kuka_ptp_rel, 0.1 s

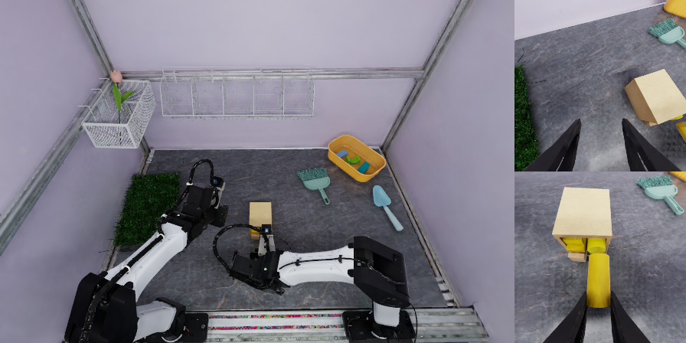R joints 76 109 69 -38 45 71, 210 22 64, 71 -5 -70, -3 -100 4, 28. L joints -19 72 45 -19 -1 1, 332 183 138, 66 -23 -72, -34 -94 -1, 54. Camera -126 59 878, 64 -1 -77, -1 -100 0

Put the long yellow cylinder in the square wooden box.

R: PTP_REL {A1 0.01, A2 -0.08, A3 -0.09, A4 -0.02, A5 0.03, A6 0.07}
R: GRIP(17.3)
L: GRIP(54.5)
